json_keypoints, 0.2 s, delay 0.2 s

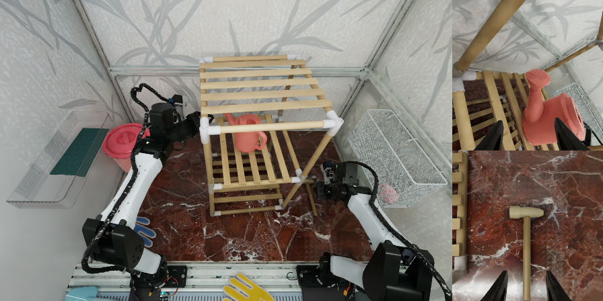R 301 -338 114, 53 1 -85, 1 -100 -1, 40. L 429 128 386, 69 -68 -24, -31 -58 76, 52. Camera -120 64 893, 63 -1 -78, 0 -100 1
{"right": {"points": [237.3, -339.6, 215.1, 301.1, -308.1, 113.9, 301.6, -368.1, 113.3]}, "left": {"points": [346.0, 210.0, 415.0, 417.9, 107.4, 413.1, 439.8, 149.0, 358.8]}}

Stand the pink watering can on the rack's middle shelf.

{"done": true}
